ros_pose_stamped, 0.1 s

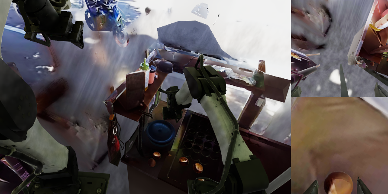R 506 -100 -237, 44 7 -90, 15 -99 0, 47. L 282 268 304, 48 -2 -88, -4 -100 1, 92. Camera -177 16 548, 73 3 -69, 6 -100 3
right_pose: {position: {x: 0.5061, y: -0.0998, z: -0.2366}, orientation: {x: -0.971, y: -0.076, z: -0.227, w: 0.016}}
right_gripper: {position: 0.0473}
left_pose: {position: {x: 0.2819, y: 0.2683, z: 0.3039}, orientation: {x: 0.969, y: -0.018, z: 0.245, w: 0.008}}
left_gripper: {position: 0.0918}

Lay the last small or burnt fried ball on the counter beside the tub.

right_pose: {position: {x: 0.5043, y: -0.1002, z: -0.2375}, orientation: {x: -0.972, y: -0.076, z: -0.223, w: 0.016}}
right_gripper: {position: 0.0483}
left_pose: {position: {x: 0.2818, y: 0.2684, z: 0.3040}, orientation: {x: 0.969, y: -0.018, z: 0.246, w: 0.008}}
